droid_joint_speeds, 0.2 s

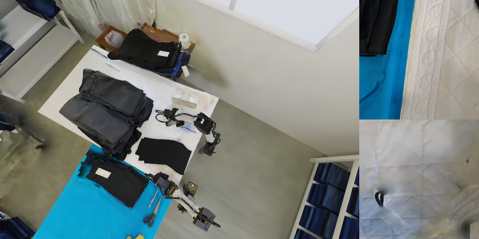R joints -2 110 77 -67 10 -43, 304 -269 53, -18 -17 -97, 68 -74 0, 28. L joints -10 61 35 -33 -8 -13, 261 206 91, 52 5 -85, 9 -100 0, 29. Camera 148 72 1364, 13 -26 -96, -89 -45 0

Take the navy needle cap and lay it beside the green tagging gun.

[0.37, 0.20, 0.45, -0.27, -0.34, 1.75, 1.00, -0.14, -0.25, -0.41, 0.79, 0.57, 0.69, 0.68]
